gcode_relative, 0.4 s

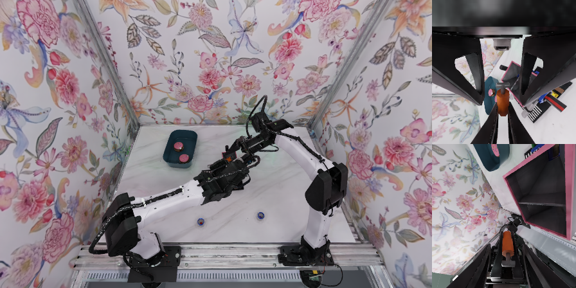R 312 3 256, -21 82 -53, -43 -56 -71, 50. L 300 29 240, 88 -7 -48, -43 -56 -71, 15. Camera -124 71 882, 63 -1 -77, 0 -100 1

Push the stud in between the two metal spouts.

T1 G91 G1 X-0.1 Y-0.1 Z0.2 A-0.1 B0.1 C-0.2 S46.4
T2 G91 G1 X0.0 Y0.0 Z0.0 A0.0 B0.0 C0.0 S0.0
